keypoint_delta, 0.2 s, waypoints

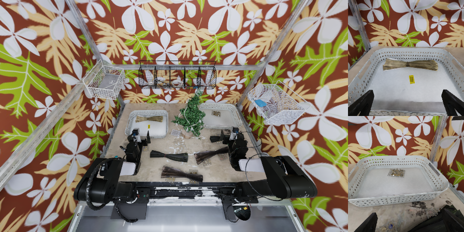R 392 682 408, 18 20 96, 98 -9 -16, 91. L -227 670 395, -5 15 99, 100 2 4, 91. Camera 800, 0 78 63, 100 0 0

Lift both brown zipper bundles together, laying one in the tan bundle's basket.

R497496498528510492471507503 L507497495470514496529507499
